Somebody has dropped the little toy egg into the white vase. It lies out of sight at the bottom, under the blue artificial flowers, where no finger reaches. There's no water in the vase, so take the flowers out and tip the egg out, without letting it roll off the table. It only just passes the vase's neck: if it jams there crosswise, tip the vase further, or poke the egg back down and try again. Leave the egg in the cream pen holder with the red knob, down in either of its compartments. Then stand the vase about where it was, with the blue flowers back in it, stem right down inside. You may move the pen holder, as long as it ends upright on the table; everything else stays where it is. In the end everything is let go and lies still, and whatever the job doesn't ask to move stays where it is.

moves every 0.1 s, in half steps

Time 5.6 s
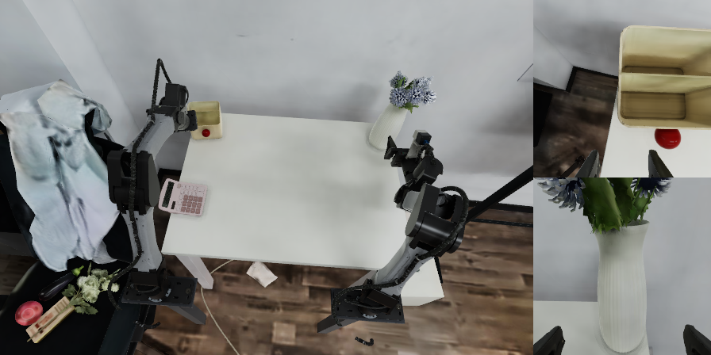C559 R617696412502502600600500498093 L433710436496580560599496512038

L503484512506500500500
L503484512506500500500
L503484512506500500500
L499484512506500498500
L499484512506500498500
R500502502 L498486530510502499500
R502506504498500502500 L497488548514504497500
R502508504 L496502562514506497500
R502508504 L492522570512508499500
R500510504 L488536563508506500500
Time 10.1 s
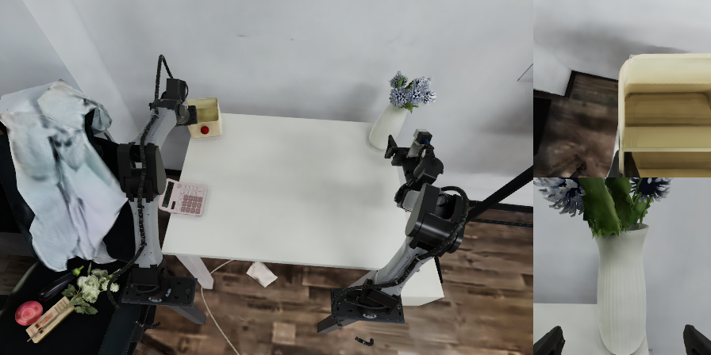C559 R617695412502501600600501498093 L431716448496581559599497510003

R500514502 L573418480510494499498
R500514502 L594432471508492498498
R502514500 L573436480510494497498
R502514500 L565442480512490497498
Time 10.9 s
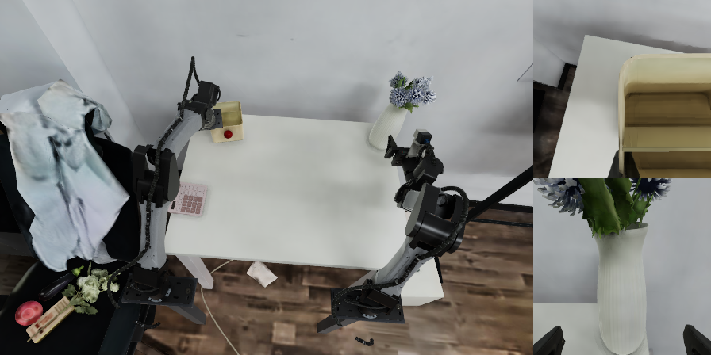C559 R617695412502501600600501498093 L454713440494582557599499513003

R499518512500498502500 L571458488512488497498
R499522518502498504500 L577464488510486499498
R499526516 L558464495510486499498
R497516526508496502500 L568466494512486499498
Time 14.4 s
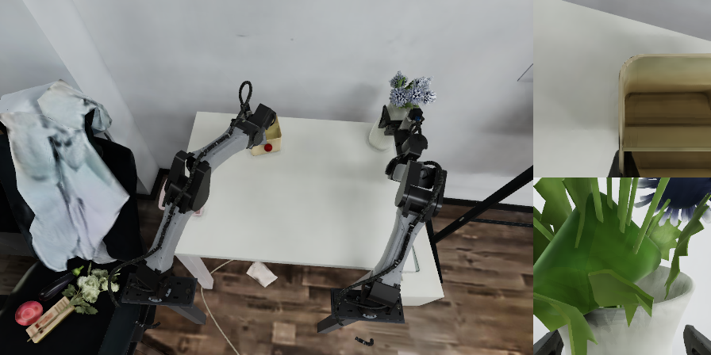C559 R618692444496476597600500504093 L488721430488578561597497523003

R502506500 L500494502
R502506500 L498494502
R498502500500500502491 L504506500498498508498
R496498502500500502491 L508518498495500516498
R496500502500500502460 L506508502497498512528
R496502502500500502460 L504500504500498506528
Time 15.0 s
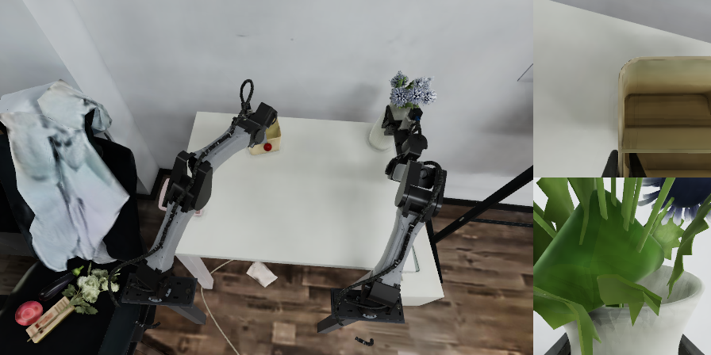C559 R618692444496476597600500504069 L488721432485578561597500524019

R496472496506502498460 L505486490500500504520
R495442490514502497460 L507476480
R493412484522500495460 L508464472
R491406481524500493490 L510460472
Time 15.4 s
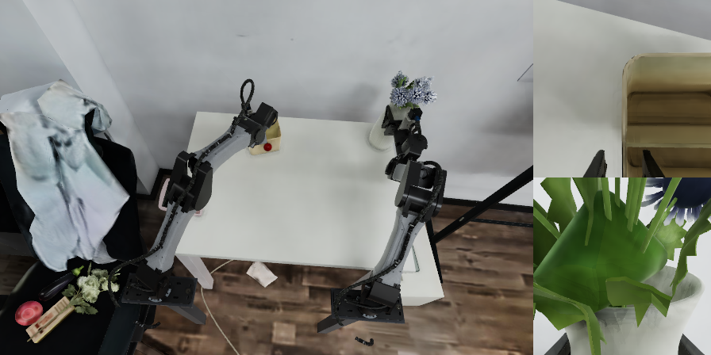C559 R618692444496476597600499504069 L488721430483578560597502525030

R491370481524500493490 L515424455502502494500
R491336481522502493490 L515390439505504486500
R491336479524500493490 L513400447505504488540
R491342477529500492490 L512428463503504490540
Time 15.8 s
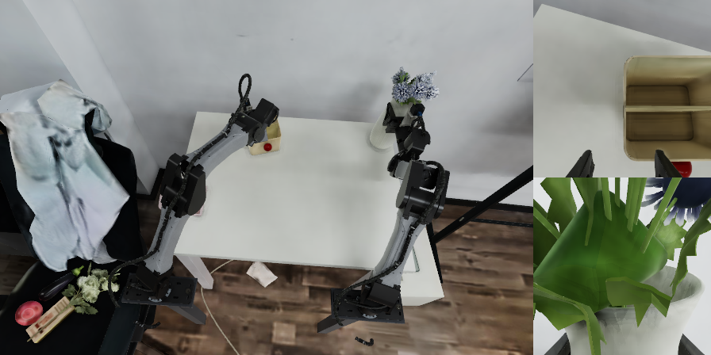C559 R618688444496479598600501504069 L489708425487577563597497524058

R489358477533500492490 L511474481498504494524
R470348466529496492490 L497484482499508484500
R470356466526496493490 L497488482497508486500
R470354464531496492490 L503480484499508488500
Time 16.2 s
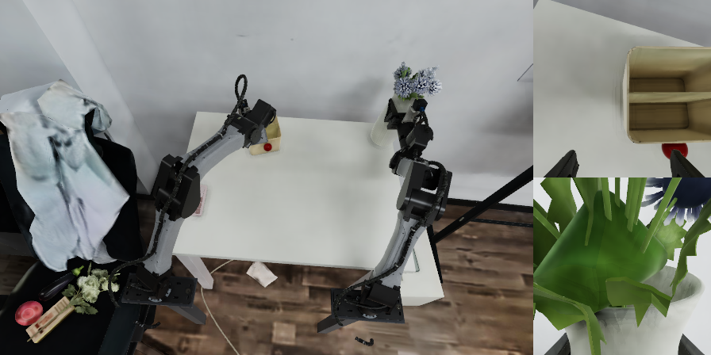C559 R617683444496479598600501504069 L488707422490578562597494523072

R455334453531492492490 L502438500512508473500
R460360458528494494490 L502448498511508477500
R441378445526488493490 L494440494514510473500
R422390433528484494490 L494432496518512469500
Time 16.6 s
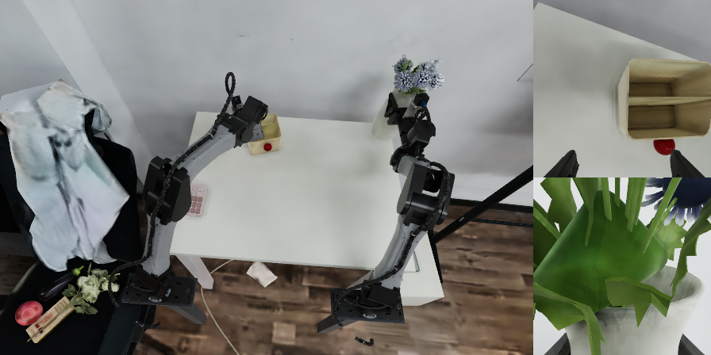C559 R613676441494478597600501506069 L486702421499576565596483522072

R408404423526480493490 L492434492520516467500
R424398434528484494490 L500446494515514475500
R424388432534482494490 L502440494520516473500
R422382425536482494490 L505440490522520473500
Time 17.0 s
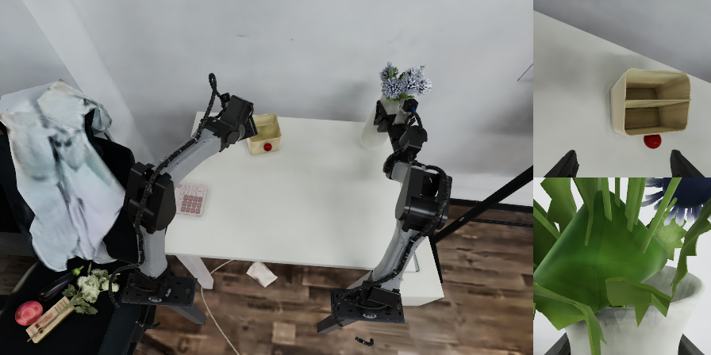C559 R602678435487482598599502514069 L483696419510571570594470517072

R440384432536486494490 L503456486515518479500
R430388430536484494490 L501442490521518477500
R447388443536488494490 L510448497519516481500
R436396432534486496490 L503452484521518481500
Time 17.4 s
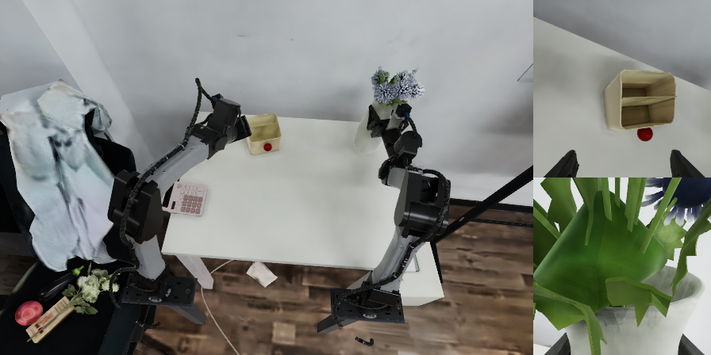C559 R594677430481482596598502520069 L480691416520565573591460511072

R426396428534482496490 L497444478523520477500
R413398417534480496490 L490438469527522476500
R430396430536484496490 L497438480525518479500
R430396430536484498490 L501432478529520480500
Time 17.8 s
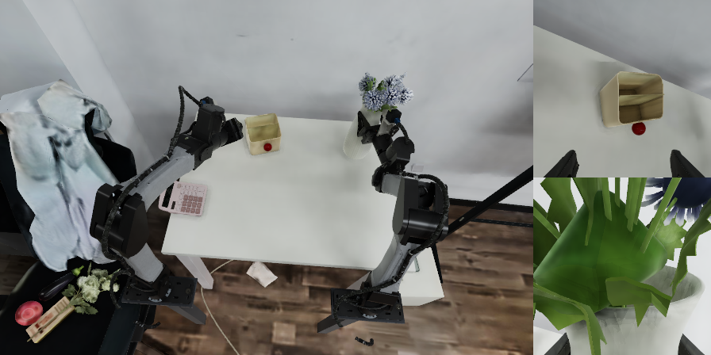C559 R585677424474482595596502526069 L476688412527558577588453505072

R428398428536484498490 L502440470531522480500
R419404417534482500490 L492446458531524480500
R434402430534484500490 L498446470527520484500
R434402432536484500490 L502438468533522484500
